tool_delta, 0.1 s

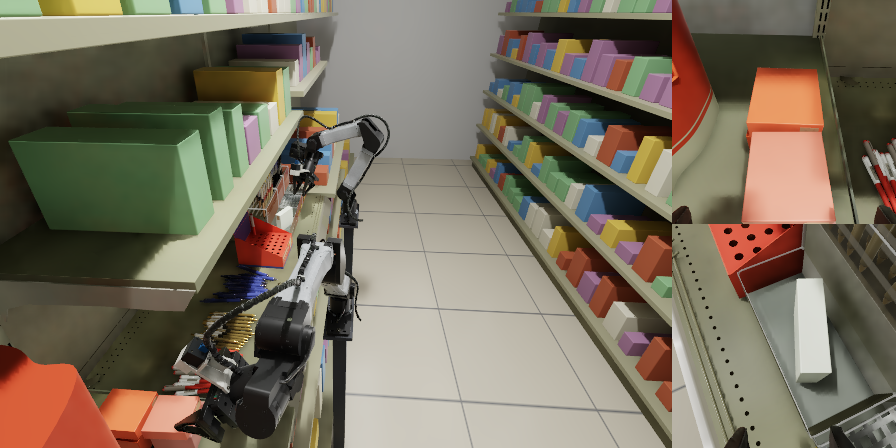R -155 660 1377, -33 71 -63, -88 1 47, 41. L -239 561 371, -91 41 5, 5 -2 100, 92. Camera 804, 0 51 86, 100 0 0

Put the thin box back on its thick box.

done
